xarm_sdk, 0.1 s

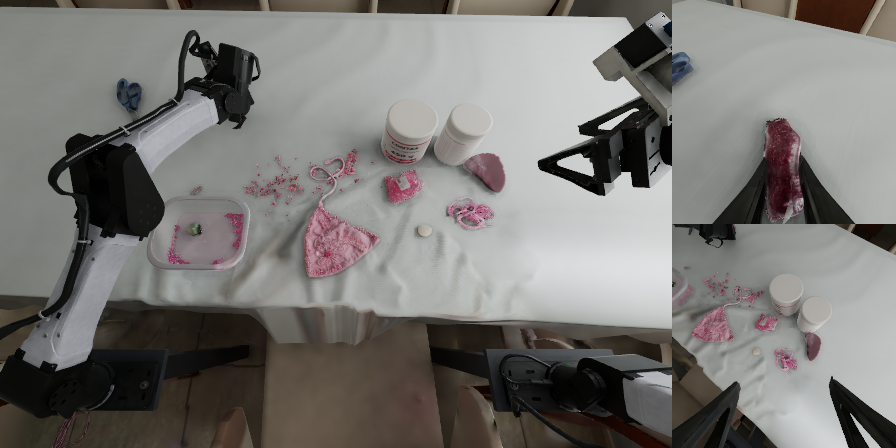R 305 -321 260, 49 38 -78, 60 -80 -1, 88. L 661 277 16, 71 45 -55, 52 -85 -2, 29. Camera 80 -21 554, 37 1 -93, 0 -100 -1
right.set_servo_cartesian([304.8, -321.3, 259.5, -178.9, -38.5, 35.9])
right.set_gripper_position(814)
left.set_servo_cartesian([661.2, 276.9, 15.6, -178.0, -56.6, 29.9])
left.set_gripper_position(271)

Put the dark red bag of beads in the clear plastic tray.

right.set_servo_cartesian([304.9, -321.3, 259.7, -178.9, -38.5, 36.0])
right.set_gripper_position(819)
left.set_servo_cartesian([661.3, 277.9, 21.3, -178.7, -57.3, 31.0])
left.set_gripper_position(0)
